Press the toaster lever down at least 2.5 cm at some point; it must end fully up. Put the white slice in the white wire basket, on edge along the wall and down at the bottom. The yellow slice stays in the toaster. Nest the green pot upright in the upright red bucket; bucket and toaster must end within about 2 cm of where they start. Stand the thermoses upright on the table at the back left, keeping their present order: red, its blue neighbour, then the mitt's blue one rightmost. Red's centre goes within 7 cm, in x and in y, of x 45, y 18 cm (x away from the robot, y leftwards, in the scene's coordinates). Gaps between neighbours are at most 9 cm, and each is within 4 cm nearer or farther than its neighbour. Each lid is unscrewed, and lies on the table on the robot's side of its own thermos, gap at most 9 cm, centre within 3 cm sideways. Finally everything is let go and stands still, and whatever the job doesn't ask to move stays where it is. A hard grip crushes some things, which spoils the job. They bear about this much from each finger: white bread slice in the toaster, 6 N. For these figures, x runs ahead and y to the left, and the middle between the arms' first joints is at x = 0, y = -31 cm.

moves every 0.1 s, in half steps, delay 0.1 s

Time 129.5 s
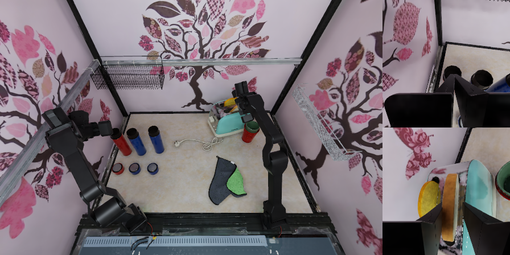C551 R566657419523571567534559426024 L386632362489562578599499516000

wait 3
R500500500500500500485
R500500497500500500485
R500500500
hold
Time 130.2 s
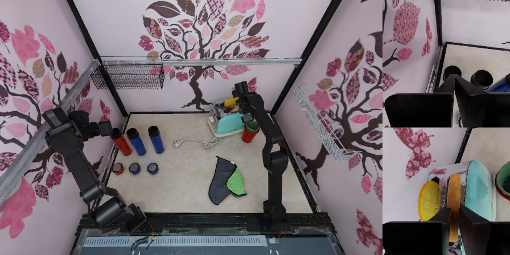C551 R566657418523571567534559427007 L386632362489562578599499516000

hold
hold
hold
R503494491499502501500
R505484483499506504500
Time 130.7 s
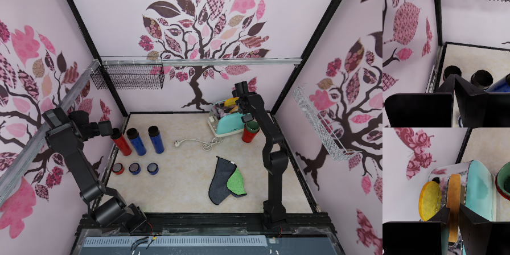C551 R566656418523571567534559427007 L386632362489562578599499516000

R508482474499508507500
R511486471499508507500
R509490473497508506500
R508492474499508507500
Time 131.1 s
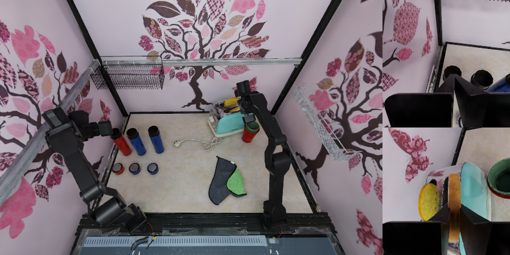C551 R568654414524572565528559424007 L386632362489562578599499516000

R508494472500508506500
R511496471500506506500
R508496477500504506500
R508480477508500500500
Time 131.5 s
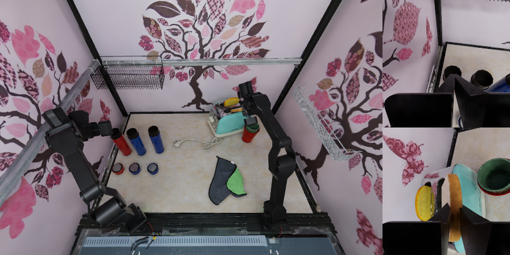C551 R570652408524573564521560423007 L386632362489562578599499516000

R508466474517494497500
R530458465510488484500
R551454461501484470500
R563450457496484466500
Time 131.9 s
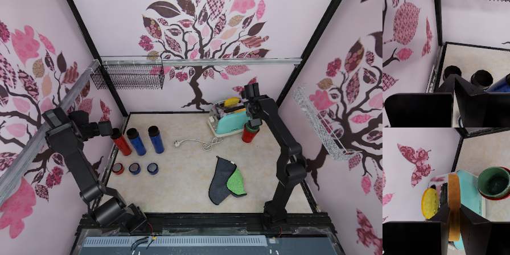C551 R573646403524568569529563428007 L386632362489562578599499516000

R564450456496484466500
R563450457496484466500
R563452457496482463500
R563454457496482463500
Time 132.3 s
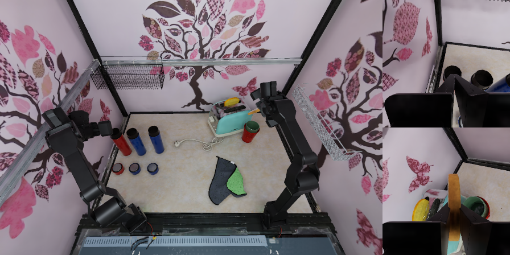C551 R586636394531563571552551431007 L386632362489562578599499516000

R561452456496484466500
R561450456496484466500
R561452459496482466500
R563452457498482465500
